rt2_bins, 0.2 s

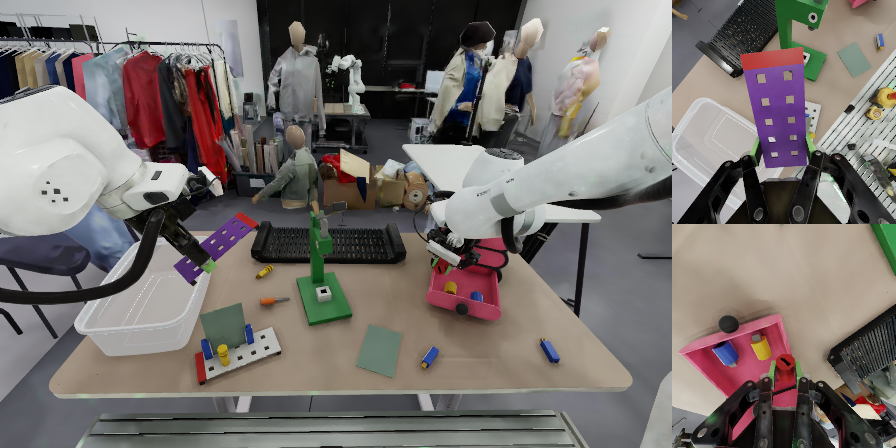R 525 -301 88, 21 10 -97, 59 78 20, 29. L 368 256 224, 30 -30 -91, -71 -71 0, 71. Camera -118 11 589, 86 -3 -50, -2 -100 2

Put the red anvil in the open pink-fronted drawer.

0 132 116 125 104 124 146 254 128 128 128 128 128 128 162
